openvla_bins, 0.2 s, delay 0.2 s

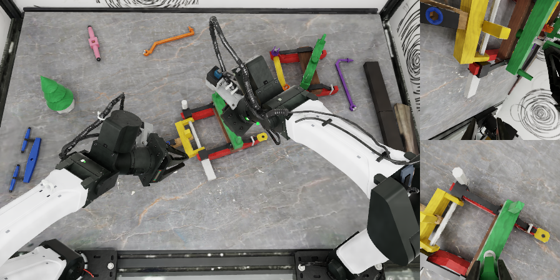R 45 -66 815, -39 -2 92, 66 -71 26, 16. L -65 44 773, 74 2 67, 48 -72 -50, 19. Camera 853, 2 -36 -93

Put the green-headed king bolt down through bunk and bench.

128 128 128 127 128 129 4 128 128 128 128 128 128 50
